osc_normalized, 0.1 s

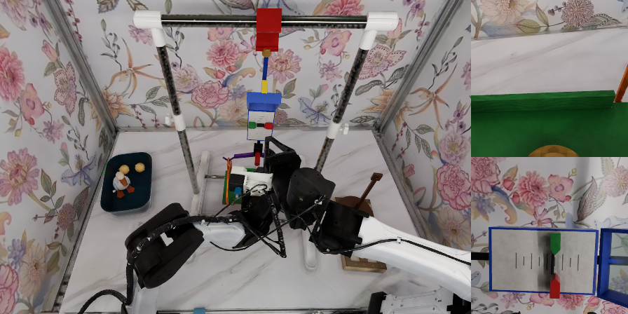R 299 -22 398, 97 25 -1, 1 2 100, 40. L 377 -19 128, 94 -9 -34, -10 -99 -2, 38. Camera -129 59 887, 64 0 -77, -1 -100 0

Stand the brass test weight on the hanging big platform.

[0.000, 0.000, 0.000, 0.000, 0.000, 0.000, 0.17, 0.004, 0.000, 0.000, 0.000, 0.015, -0.001, 1.00]
